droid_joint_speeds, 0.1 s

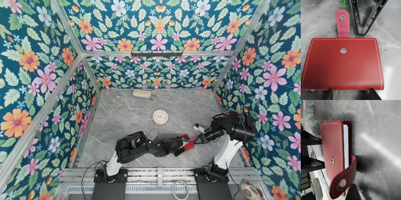R joints -21 116 52 -63 -42 -56, 201 -265 16, -20 78 -59, 25 -55 -80, 0. L joints -70 118 57 19 -4 -3, 176 -158 19, 31 -68 -67, -91 -41 -1, 49. Camera -110 62 911, 62 0 -78, 0 -100 0

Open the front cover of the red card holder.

[0.03, 0.00, -0.06, 0.08, -0.02, 0.04, 1.00, 0.00, 0.00, 0.00, 0.00, 0.00, 0.00, 0.47]
